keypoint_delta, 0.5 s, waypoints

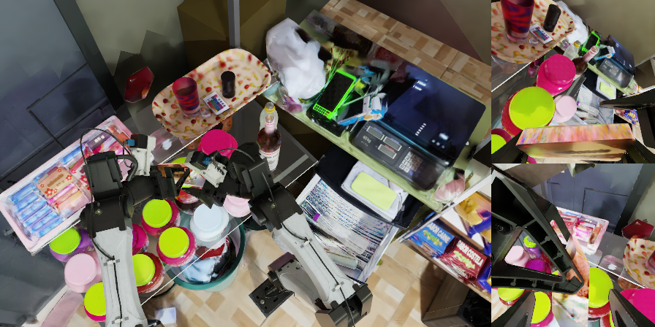R -126 805 375, -87 35 33, 33 -7 94, 73. L -174 805 388, 57 51 65, 81 -51 -30, 84. Camera 1231, 0 89 45, 100 0 0

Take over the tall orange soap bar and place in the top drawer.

R492520506505506502503511493 L500501500467520512532479487
